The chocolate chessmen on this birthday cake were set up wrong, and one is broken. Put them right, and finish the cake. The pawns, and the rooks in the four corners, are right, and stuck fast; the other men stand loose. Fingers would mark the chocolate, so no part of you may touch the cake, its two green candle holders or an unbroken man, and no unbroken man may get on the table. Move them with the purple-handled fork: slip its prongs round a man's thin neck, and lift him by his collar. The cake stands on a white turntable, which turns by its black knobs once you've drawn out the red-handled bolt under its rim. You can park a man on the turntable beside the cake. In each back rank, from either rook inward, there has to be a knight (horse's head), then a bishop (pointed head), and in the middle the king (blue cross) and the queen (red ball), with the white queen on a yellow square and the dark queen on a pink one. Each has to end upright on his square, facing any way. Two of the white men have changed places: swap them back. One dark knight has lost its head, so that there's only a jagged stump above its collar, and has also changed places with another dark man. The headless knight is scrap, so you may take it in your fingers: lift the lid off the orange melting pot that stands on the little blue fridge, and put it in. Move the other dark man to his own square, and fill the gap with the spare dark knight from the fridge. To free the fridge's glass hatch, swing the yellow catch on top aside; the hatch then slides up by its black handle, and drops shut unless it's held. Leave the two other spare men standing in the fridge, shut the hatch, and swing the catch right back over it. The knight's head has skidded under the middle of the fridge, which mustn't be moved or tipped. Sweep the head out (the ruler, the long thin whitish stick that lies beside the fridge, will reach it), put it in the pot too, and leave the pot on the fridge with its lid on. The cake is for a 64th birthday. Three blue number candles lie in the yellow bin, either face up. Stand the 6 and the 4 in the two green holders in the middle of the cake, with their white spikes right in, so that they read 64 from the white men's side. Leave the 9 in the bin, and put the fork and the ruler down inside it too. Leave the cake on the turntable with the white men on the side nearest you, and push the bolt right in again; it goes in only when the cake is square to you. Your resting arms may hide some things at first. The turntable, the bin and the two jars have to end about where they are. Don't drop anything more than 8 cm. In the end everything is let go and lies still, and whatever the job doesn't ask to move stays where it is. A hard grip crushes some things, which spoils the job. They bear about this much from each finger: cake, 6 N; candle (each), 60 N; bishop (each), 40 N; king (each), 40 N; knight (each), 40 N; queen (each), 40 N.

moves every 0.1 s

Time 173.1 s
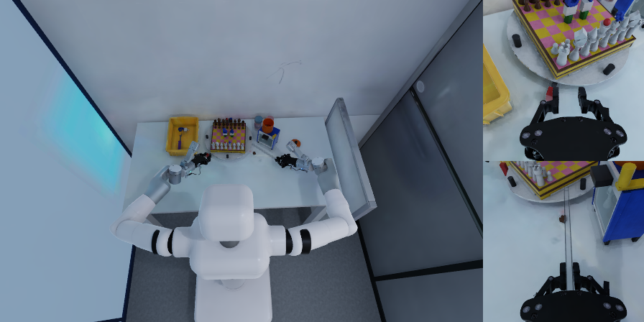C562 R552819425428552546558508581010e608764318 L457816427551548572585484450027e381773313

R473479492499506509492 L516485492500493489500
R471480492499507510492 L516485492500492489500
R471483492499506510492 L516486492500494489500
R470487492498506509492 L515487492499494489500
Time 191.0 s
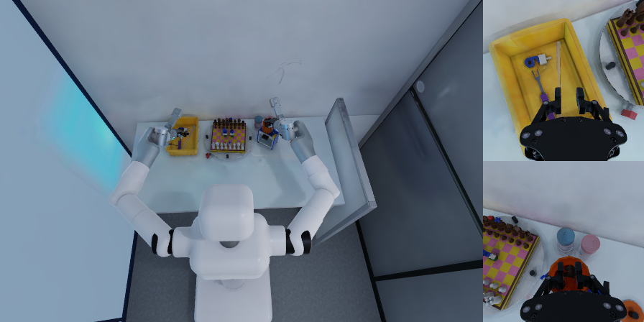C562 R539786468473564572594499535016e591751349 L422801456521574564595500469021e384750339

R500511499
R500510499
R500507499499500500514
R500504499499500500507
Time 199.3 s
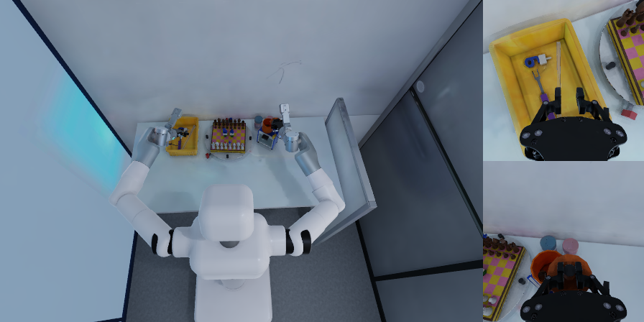C562 R548780463484550585598499519016e597760338 L422801456521574564595500469021e384750339

R483501508
R488501507
R491501505
R492501504
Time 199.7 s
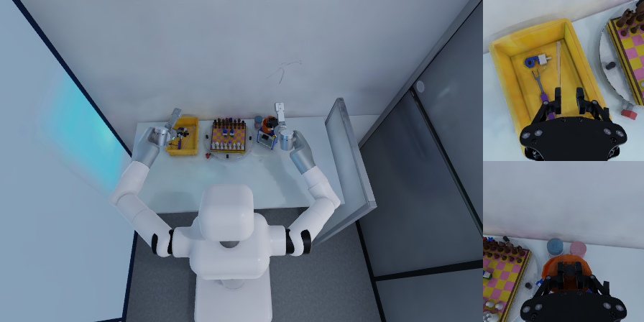C562 R543780465484550585598499519016e593761342 L422801456521574564595500469021e384750339

R493500504
R494500504
R494500504
R494500503
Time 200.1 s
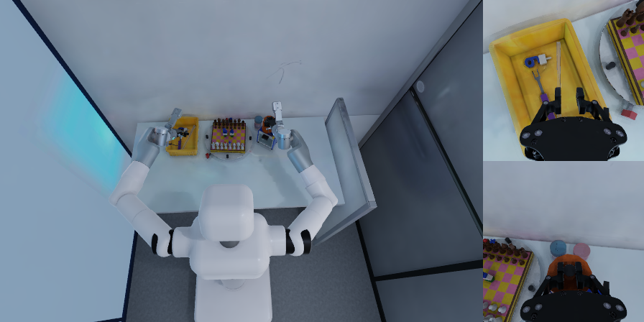C562 R541781466484550585598499519016e591761343 L422801456521574564595500469021e384750339

R496499502
hold
hold
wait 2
R500504501
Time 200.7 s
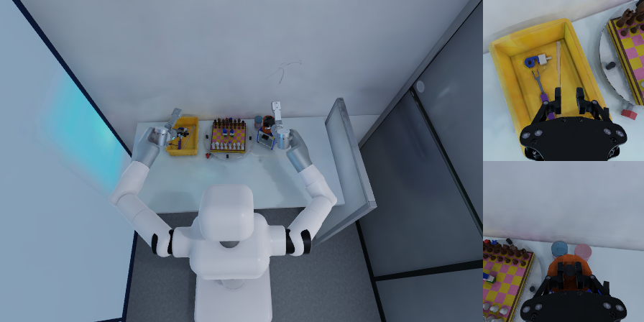C562 R540781467484550585598499519016e591761344 L422801456521574564595500469021e384750339

R500507501
R499510499
R499511499
R500508499
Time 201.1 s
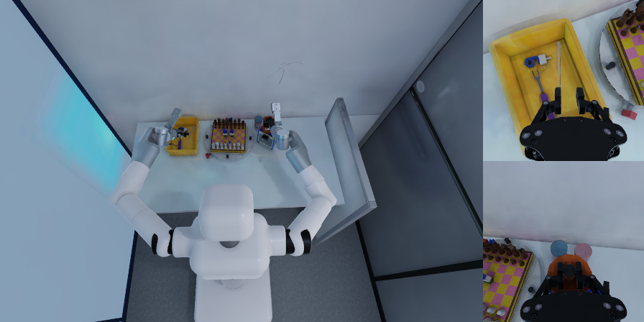C562 R540783467484550585598499519016e591762344 L422801456521574564595500469021e384750339

R500507499
R500506499
R500507499
R500506499
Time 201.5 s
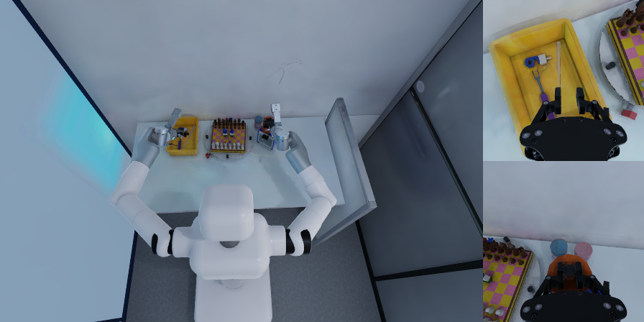C562 R540785467484550585598499519016e591762343 L422801456521574564595500469021e384750339

R500505499
R500504499
R500503499
R500502499
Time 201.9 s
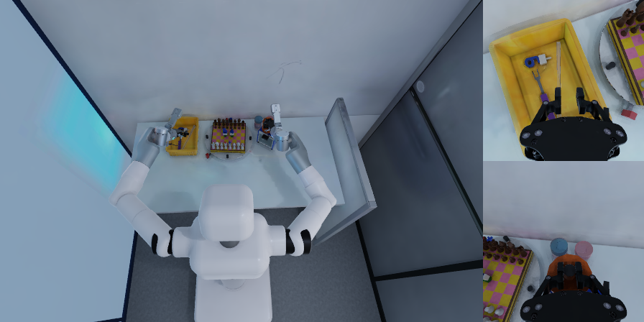C562 R540785467484550585598499519016e591763343 L422801456521574564595500469021e384750339

hold
hold
hold
R500500500500500500514
R500500500500500500513
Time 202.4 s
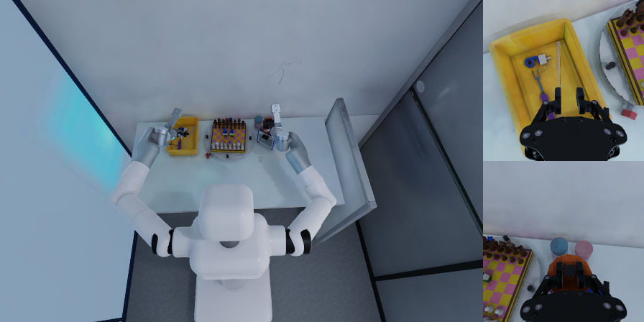C562 R540786467484550585598499519023e591763343 L422801456521574564595500469021e384750339

R500500500500500500509
hold
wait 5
R502491488
R504482475
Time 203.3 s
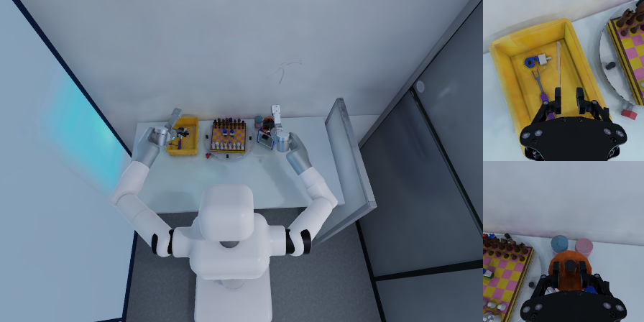C562 R540784463484551585598500519028e593763341 L422801456521574564595500469021e384750339

R507472463
R508470456
R505481473
R502493492
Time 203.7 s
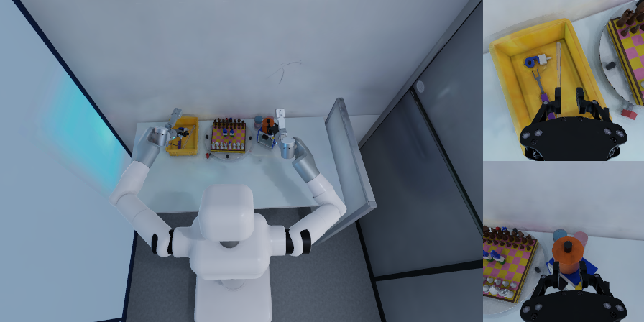C562 R543775451484550585598500519028e600762334 L422801456521574564595500469021e384750339

hold
hold
hold
hold
